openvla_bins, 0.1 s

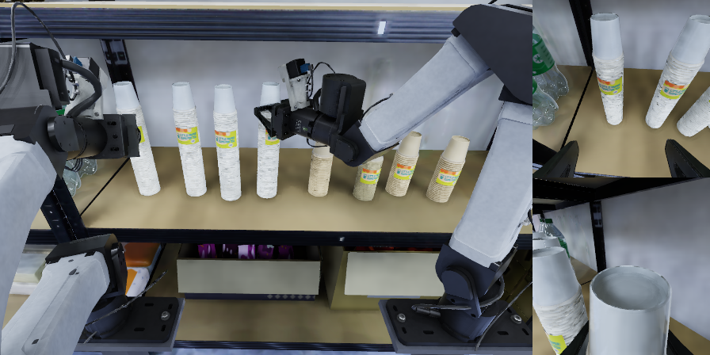R 1 -152 629, -72 -38 57, 69 -37 62, 51. L -271 -74 506, -7 -17 98, 100 -4 6, 78. Camera 430, 1 -84 -53

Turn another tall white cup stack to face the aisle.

129 128 128 128 139 136 129 128 128 128 128 128 128 217
